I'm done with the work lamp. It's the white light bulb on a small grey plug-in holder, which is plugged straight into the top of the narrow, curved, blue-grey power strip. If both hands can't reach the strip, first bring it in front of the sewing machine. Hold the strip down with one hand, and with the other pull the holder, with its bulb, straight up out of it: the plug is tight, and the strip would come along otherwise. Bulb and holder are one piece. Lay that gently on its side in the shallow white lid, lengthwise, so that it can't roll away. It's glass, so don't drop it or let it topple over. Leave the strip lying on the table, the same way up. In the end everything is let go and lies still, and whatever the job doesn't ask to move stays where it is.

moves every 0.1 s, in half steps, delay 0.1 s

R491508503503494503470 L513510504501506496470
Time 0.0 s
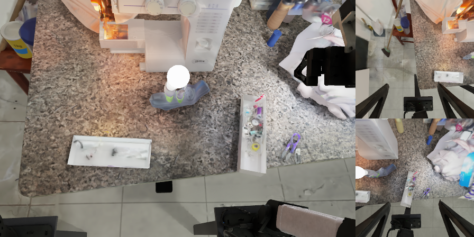C564 R582597327500588547600498505092 L404595317500587548600498504092

R482516504507490504470 L527520510502512493470
R455536511518474513487 L568548524506526483486
R429544510528460520500 L606566531510542473500
R409552507529448524500 L630578530509550466500
R399556509529444527500 L637576526510554462500
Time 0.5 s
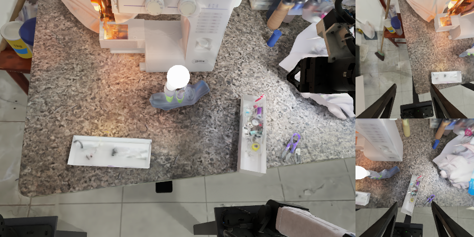C564 R577606330490583554599502514063 L413606323511586549599492491062

R397558508531442529500 L640574526510556459500
R395558507531440529500 L641572522510558459500
R395556504531440529500 L643572523509558458500
R394554503531438529500 L641580522505560459500
R395554499531438529500 L641586519502560459500
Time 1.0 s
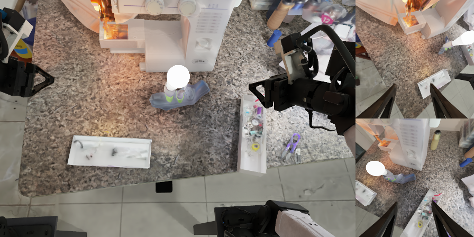C564 R560621335459566562588511547063 L439624333546576546587474457062

R395554499531438529500 L640582515502560459500
R397560497526440530500 L640580512502560459500
R398566496524440530500 L638578510502560459500
R401566493524440530500 L637576506502560459500
R403566492522440529500 L636574505502560459500
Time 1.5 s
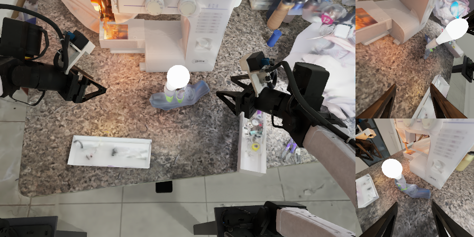C564 R543634340428541556564507576063 L465645341574561527559460429062

R415558488517446526500 L620552503505554462500
R429548485512452521500 L606526509509548463500
R449530482507464516500 L578496508512536469500
R462518484506472511500 L558484505512526475500
R476502487506482509500 L535478502509518483500
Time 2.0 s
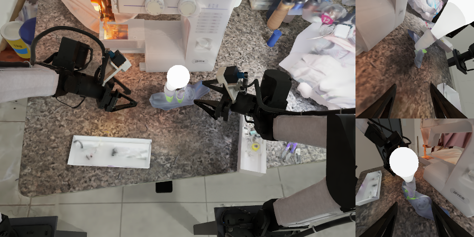C564 R530646341411525538540504591063 L485660343588548505530452418062

R485496490503488506500 L524476502506514486500
R489494491501492504500 L517476503506510489500
R490494493503492503500 L514480503504508490500
R492496494501494501500 L513484502503508492500
R492496494501494501500 L513482502503508492500
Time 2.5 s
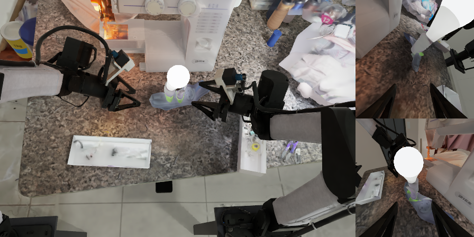C564 R528646340409522535537503593063 L487659343590544502526453416062

R492496497 L511486500504506493500
R496498499 L507492499501504496500
L504496499
hold
R500498503
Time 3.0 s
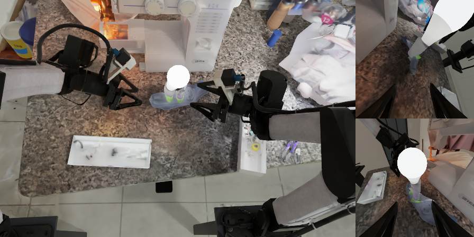C564 R527646339408522533534504594063 L489657343591541500521453414062

R500498503
R500498503
R500498503
R500498503
R500498503
R500498503
R480504511503500506500 L520508503
R459510518506502511500 L538516505500502500500
R436522523497504517500 L559530501499504501500
R429530527487508521500 L568538501494502503500
R437528530483510520500 L559536504493498504500
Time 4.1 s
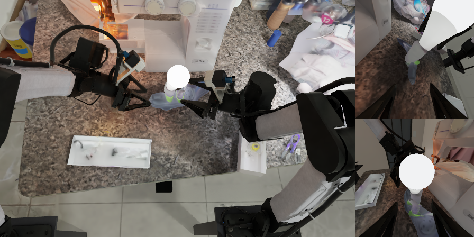C564 R518646342406512531530493595063 L497659343592539497516456412062

R449520533483512517500 L549532505491496506500
R468508531487512513500 L530522507494494506500
R481504527490512510500 L520518509496494504500
R494502520491510506460 L508512506496494504460
R500500514493510504460 L504510504496494504460
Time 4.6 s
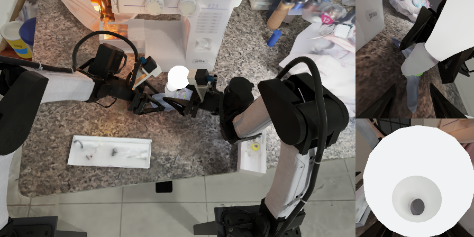C564 R508649345405505531531500595052 L506664343591540495515455412052

R504498510494508503460 L501506501494496503460
R503500509496508501468 L501504501497496503463
R503500509496506501468 L501504501497496503463
R503500509496506501468 L501504501497496503463
R503500509496506501490 L501504501497496503490
R504500507496506501490 L501504501497496503490
R504500507496506501490 L501506501
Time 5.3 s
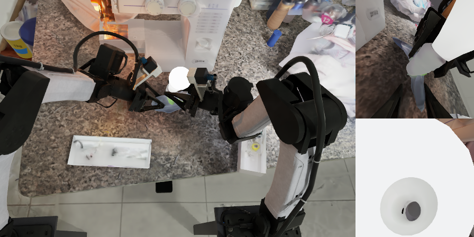C564 R508649346405505532532501595033 L506664343591540496516455412038

R503500506496506501490 L501506501
R503500506496506501490 L501506501
R501502504 L501506499
L500506497
L500504497
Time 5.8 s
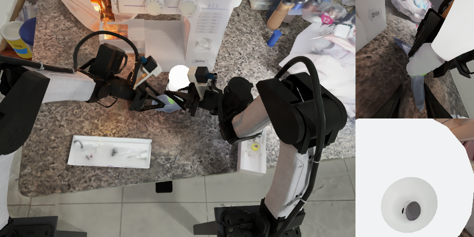C564 R509649346406505534534503594033 L506664344592540496517454413038

L500504497
L500504497
L500504497
L500504497
L500504497
R501500499 L499514496496498504490
L494524494493496507490
R501492499 L493530493491496508490
R501484499 L492534491490496510490
R501470499 L490536493491496511490
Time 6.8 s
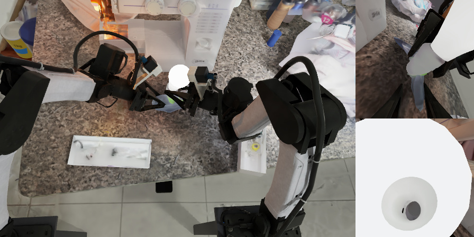C564 R509649347406505535535503594033 L506664344591540496517454413037

R501458499 L490538493491496511490
R500436497 L486550491488494514490
R499416499508496503490 L482562490487492515490
R497394497513494504490 L478570488487492518490
R496374496517492509490 L473580490487490521490
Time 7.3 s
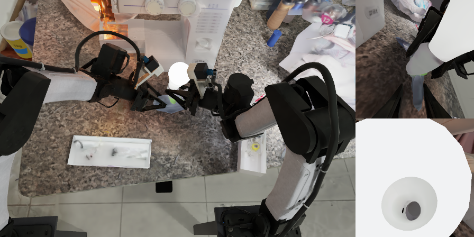C564 R509649347408511537538509592033 L507664343591540495517451414036

R493352496522490512490 L470580493490490521490
R492332497528488515490 L468580495493490521490
R490316496535486516490 L467574501497490520490
R486302497541484519490 L467568507501490518490
R484296498546482522490 L467560512505490517490
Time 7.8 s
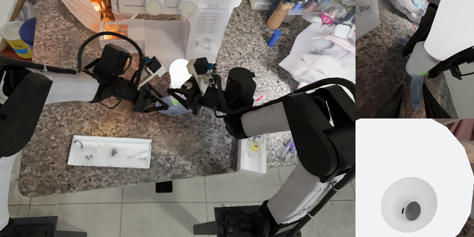C564 R511649347411522540544518588033 L509662341592538491515446417035

R482300498546480522490 L469552517510490516490
R487386484525478512490 L469536519510492510490
R490448479511480503490 L471526522511494506490
R490458479511480503490 L474518522514494503490
R490452479514480503490 L476510524516496502490
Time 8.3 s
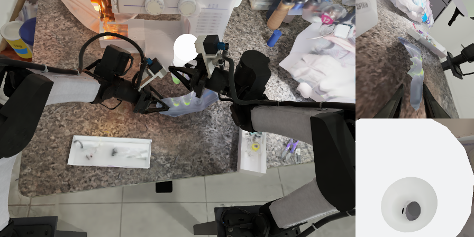C564 R510626350410509543544508590033 L509663340591540491515447416034

R490450479517480503490 L476512521513496502490
R490450479517480503490 L476512518513496502490
R490448479518480504490 L476512518510496502490
R492448480518480504490 L474512517510496502490
R492454480517482503490 L474512514508498500490
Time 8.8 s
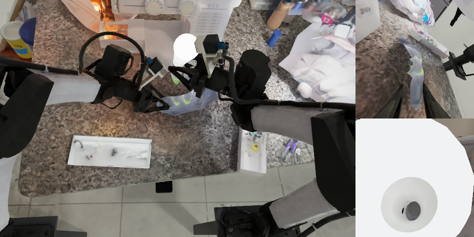C564 R510626349410509542543509590033 L510663341591540493516450415034

R495468483513486502490 L474512514507498502490
R496486487507488499490 L477512511507498502490
R497498491503492500490 L477512511
R499502496 L480512508
R503504500 L484512504
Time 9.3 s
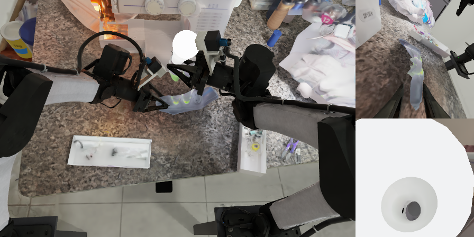C564 R508620347406505535535503594033 L509663342592540495515453413034

R503506503 L489510500
R503506503 L489510500
R504506504 L490510501
R504508504 L490510501
R503508503 L492510500494498503490
